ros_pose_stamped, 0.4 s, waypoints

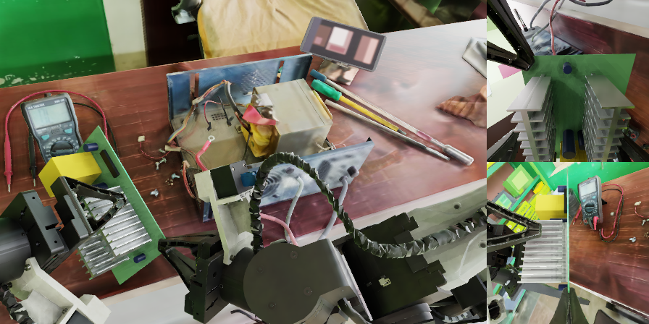R 102 -9 165, 64 68 -36, 46 -72 -52, 2. L 145 68 174, 45 -71 -55, 1 62 -79, 93. Camera -81 3 573, 55 -25 -80, -26 -96 12
right_pose: {position: {x: 0.1022, y: -0.0091, z: 0.1653}, orientation: {x: -0.820, y: -0.092, z: -0.430, w: 0.366}}
right_gripper: {position: 0.0022}
left_pose: {position: {x: 0.1446, y: 0.0685, z: 0.1742}, orientation: {x: -0.095, y: 0.874, z: -0.427, w: 0.210}}
left_gripper: {position: 0.0926}

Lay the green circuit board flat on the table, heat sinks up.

right_pose: {position: {x: 0.1014, y: -0.0088, z: 0.1637}, orientation: {x: -0.822, y: -0.094, z: -0.429, w: 0.362}}
right_gripper: {position: 0.0000}
left_pose: {position: {x: 0.1462, y: 0.0696, z: 0.1685}, orientation: {x: -0.097, y: 0.873, z: -0.430, w: 0.208}}
left_gripper: {position: 0.0732}
